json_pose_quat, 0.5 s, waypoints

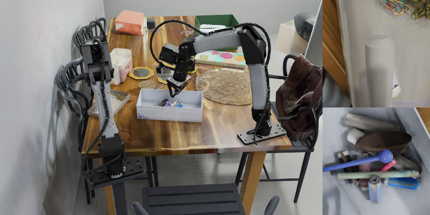R 264 -21 108, 15 16 -98, 56 -83 -4, 30. L 420 281 71, 4 -3 -100, -68 -73 -1, 14. Camera -790 398 873, 76 -26 -60, -33 -95 -1
{"right": {"position": [0.264, -0.021, 0.108], "rotation": [0.053, -0.951, -0.290, -0.096], "gripper": 0.030}, "left": {"position": [0.420, 0.281, 0.071], "rotation": [0.008, 0.930, -0.367, 0.027], "gripper": 0.014}}

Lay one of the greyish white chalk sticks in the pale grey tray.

{"right": {"position": [0.263, -0.021, 0.108], "rotation": [0.057, -0.950, -0.292, -0.099]}, "left": {"position": [0.422, 0.281, 0.071], "rotation": [0.010, 0.929, -0.368, 0.034], "gripper": 0.009}}
